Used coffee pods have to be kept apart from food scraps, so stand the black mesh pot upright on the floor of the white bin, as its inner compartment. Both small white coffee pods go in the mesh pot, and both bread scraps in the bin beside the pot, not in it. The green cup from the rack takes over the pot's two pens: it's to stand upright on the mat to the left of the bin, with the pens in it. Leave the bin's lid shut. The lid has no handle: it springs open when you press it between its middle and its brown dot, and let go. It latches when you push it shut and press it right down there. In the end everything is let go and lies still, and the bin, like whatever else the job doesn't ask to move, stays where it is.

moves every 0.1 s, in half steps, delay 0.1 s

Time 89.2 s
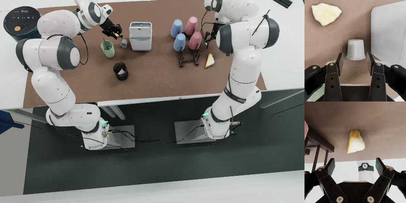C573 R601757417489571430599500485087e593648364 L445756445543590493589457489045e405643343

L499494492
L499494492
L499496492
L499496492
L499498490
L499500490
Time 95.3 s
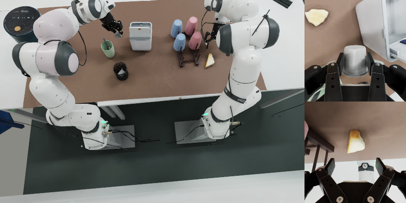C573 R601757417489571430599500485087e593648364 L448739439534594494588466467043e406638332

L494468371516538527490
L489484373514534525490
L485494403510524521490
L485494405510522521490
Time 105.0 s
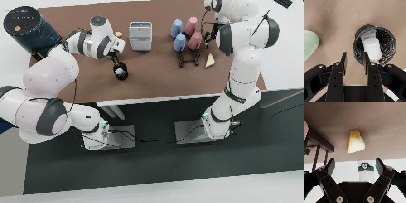C573 R601757417489571430599500485087e593648364 L443745391499600502547502412032e405633287

L506536506
L507534509
L509532509
L510532507
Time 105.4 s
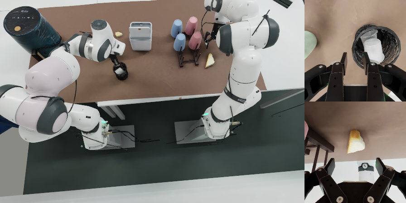C573 R601757417489571430599500485087e593648364 L443748391499600502547502412032e405633288

L508532507
L508526507
L508520507
L508514507
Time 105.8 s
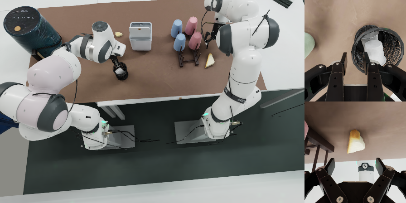C573 R601757417489571430599500485087e593648364 L443751391499600502547502412032e406633290

L508512507
L508510507
L506506506
L506502506
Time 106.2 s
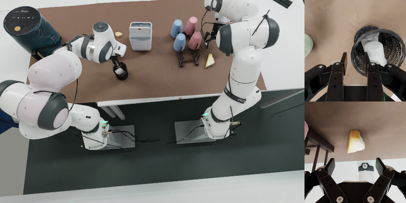C573 R601757417489571430599500485087e593648364 L443753391499600501548501412032e406633291

L504498506
L502496504
L500496502
hold
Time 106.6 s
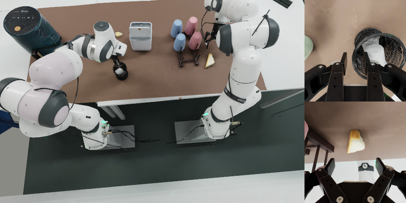C573 R601757417489571430599500485087e593648364 L444753392500600500548500412032e406632293

L496498498
L496498498
L496498498
L496498498
L496498498
L496498498
L496498498
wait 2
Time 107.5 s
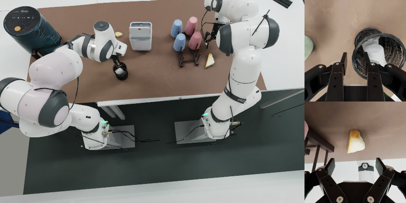C573 R601757417489571430599500485087e593648364 L444753392500600500548500412032e406632293

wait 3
L498498500500500500468
L498498500500500500468
L498498500500500500469
L498500500500500500485
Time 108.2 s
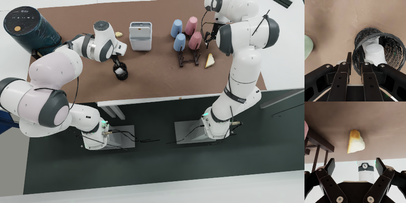C573 R601757417489571430599500485087e593648364 L444752392500600500548500412007e406632293

L498502498500500500493
L498502498500500500494
L498502498500500500494
hold
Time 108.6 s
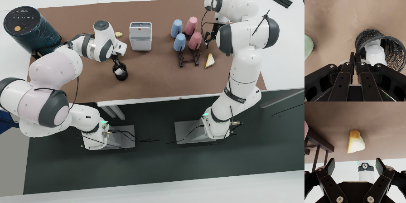C573 R601757417489571430599500485087e593648364 L444752392500600500548500412006e406632292

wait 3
L498474500
L498448500
L497404510500492500494
L498366522502484500494
L497348546502474500494
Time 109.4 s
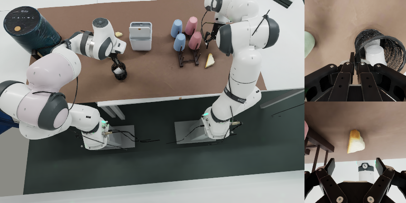C573 R601757417489571430599500485087e593648364 L443744392499600498551499414006e406633289

L495346562504466500494
L494382580502464500494
L491418592500466500494
L490448602498468502494
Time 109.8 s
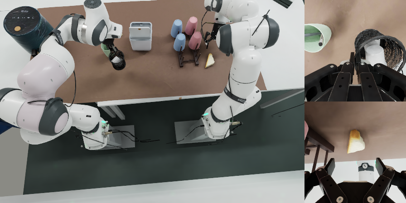C573 R601757417489571430599500485087e593648364 L442722400500600501565501424006e406633288

L494476586496478502494
L497490592496480502494
L497494600496480502494
L494492610496476502494
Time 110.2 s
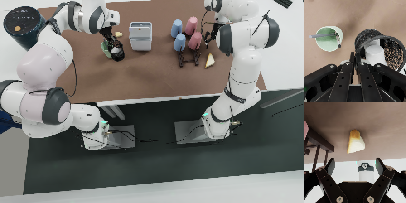C573 R601757417489571430599500485087e593648364 L441719410501600501574501432006e407632296

L495492592496482502494
L495494598496480502494
L492496602496480504494
L492494612498476504494
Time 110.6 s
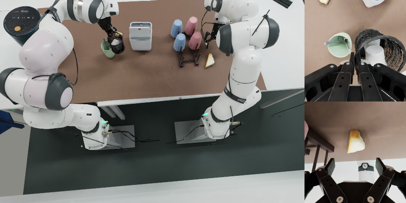C573 R601757417489571430599500485087e593648364 L439717422501600501580500440006e408632307

L495498594498482504494
L497498598498480502494
L498498602496478502494
L498496612498476502494
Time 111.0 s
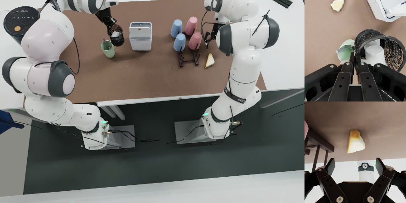C573 R601757417489571430599500485087e593648364 L438715433500600501586500449006e408634318

L499500596498482502494
L517502596498476502494
L533504595498470502494
L545500598498468504494
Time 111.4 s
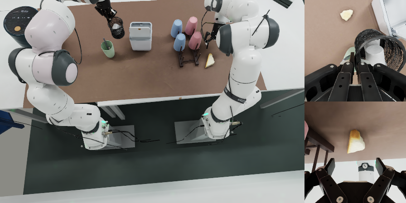C573 R601757417489571430599500485087e593648364 L439714445501600500592499461006e408637329

L568504581498468504494
L587508567498470504494
L600510552498470504494
L577510540498478504494
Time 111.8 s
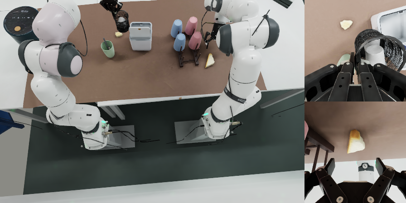C573 R601757417489571430599500485087e593648364 L449713452501600500597499476006e410641338

L578508530500480504494
L580510524500480502494
L587510519500478502494
L571512517500484504494
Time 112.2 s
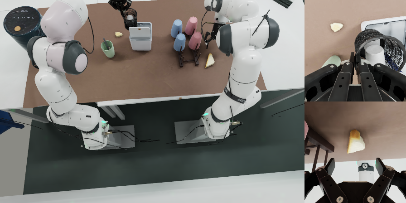C573 R601757417489571430599500485087e593648364 L461713453501600499599499487006e414644343

L563518511500486504494
L556522506500486504494
L550524504500486504494
L546524503500488504494
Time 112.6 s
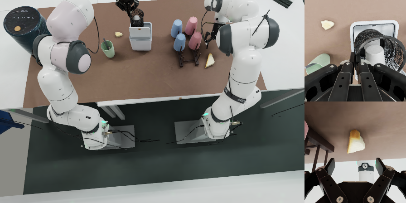C573 R601757417489571430599500485087e593648364 L469714452501600499600499494006e416646344

L533520509502492502494
L524522506
L514524505
L510526501
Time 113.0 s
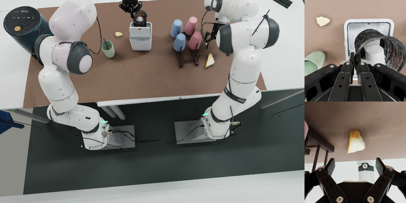C573 R601757417489571430599500485087e593648364 L472714450501600498600499497006e417646344

L510530497
L510528495
L509526491
L507520490
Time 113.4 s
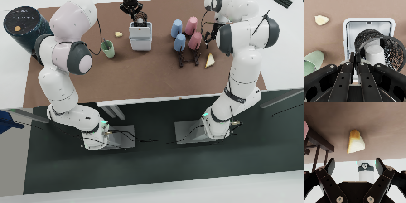C573 R601757417489571430599500485087e593648364 L472717449500600498600500497006e417646344

L506514494
L506512498
L506510500
L508512503
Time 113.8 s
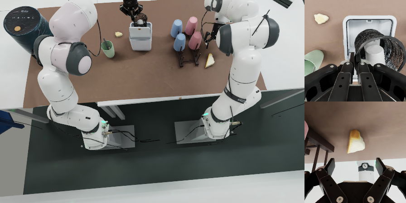C573 R601757417489571430599500485087e593648364 L472717448500600498600500497006e417645343

L508512503
L506510502
L504506502
hold
